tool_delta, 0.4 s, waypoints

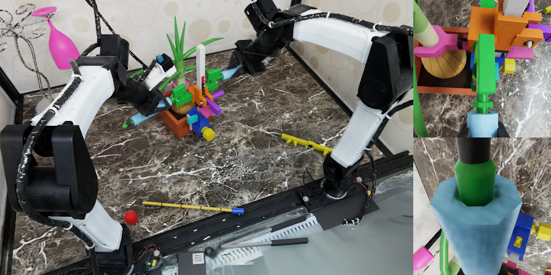R 78 530 676, -55 81 22, 41 49 -77, 23. L -120 531 541, 51 76 41, 64 -2 -77, 23. Camera 730, 0 78 62, 100 0 0

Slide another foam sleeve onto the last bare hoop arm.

R502499502500501501477 L500500500500500500519
